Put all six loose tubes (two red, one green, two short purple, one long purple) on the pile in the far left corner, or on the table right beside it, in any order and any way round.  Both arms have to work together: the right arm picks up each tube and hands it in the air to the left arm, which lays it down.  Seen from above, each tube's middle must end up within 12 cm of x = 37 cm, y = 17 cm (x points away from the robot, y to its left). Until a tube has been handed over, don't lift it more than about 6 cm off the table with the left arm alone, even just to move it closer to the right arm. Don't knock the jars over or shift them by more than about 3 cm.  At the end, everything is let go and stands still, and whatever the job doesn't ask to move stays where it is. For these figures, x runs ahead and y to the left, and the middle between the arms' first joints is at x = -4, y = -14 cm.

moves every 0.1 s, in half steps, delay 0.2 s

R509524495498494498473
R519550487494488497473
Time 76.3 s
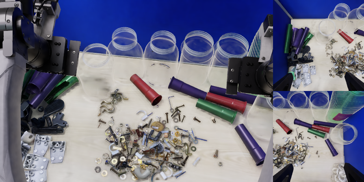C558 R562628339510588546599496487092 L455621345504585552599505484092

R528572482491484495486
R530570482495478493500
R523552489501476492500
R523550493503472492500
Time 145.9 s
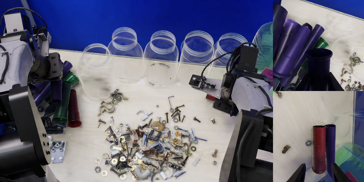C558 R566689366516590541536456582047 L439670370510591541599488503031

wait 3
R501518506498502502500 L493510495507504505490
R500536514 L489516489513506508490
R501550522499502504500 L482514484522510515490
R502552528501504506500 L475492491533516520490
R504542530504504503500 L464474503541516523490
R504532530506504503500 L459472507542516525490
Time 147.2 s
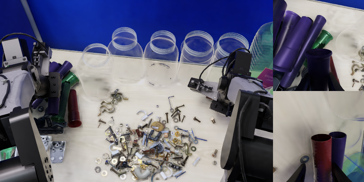C558 R567701371516590540537457582047 L438676363508585552600494495031

R496512503 L481532513514508514490
R496512501 L484532514509506511490
R496512501 L483524512507504507490
R496512499497502504500 L485518508505502505490
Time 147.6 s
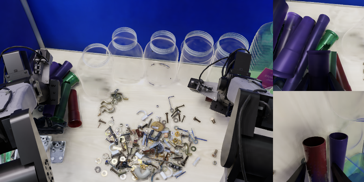C558 R567702371516590540537457582047 L436682363504580559599502490031

R496512499497502504460 L485506506505502507518
R496512499497502504460 L483496510505500507518
R496508497497500504469 L483498508505500507516
R493508495497500504470 L483498508505500507500
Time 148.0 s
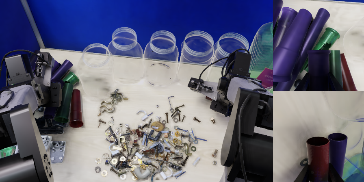C558 R567702372517590541537456582031 L436685363505580559599501489039

R493508495497500504470 L483498508505500507500
R493508495497500504490 L487498506503500506500
R484480488495502509490 L495482491
R473452481492504513490 L501466478502498500500
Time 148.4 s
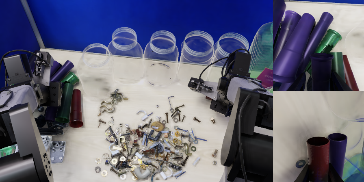C558 R567702372517590541538456582031 L435685364504579561599503489047

R455430478489510522490 L514452466501498494500
R440412476487514526490 L527442456503496490500
R441400481491514525490 L534448455500498486500
R435392484493518527490 L554456447499496476500
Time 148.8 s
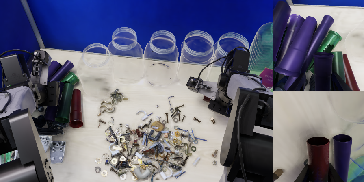C558 R563702369511594533543465583031 L434681363503578563599505489047

R431392483492522531490 L571462440498496468500
R439408482493518527490 L569468445498496468500
R435414478492520529490 L580468447499496464516
R432416477490522532490 L590470448501496460516
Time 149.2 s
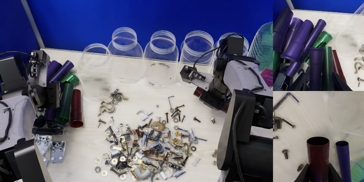C558 R554693368500597526554478582031 L438674357505575566600501491047

R439418484494518529490 L587478452499496462508
R434418486494520531490 L589474452501496460500
R429424481490522534490 L591476454502494457500
R439432484492518529490 L579482457501496462500
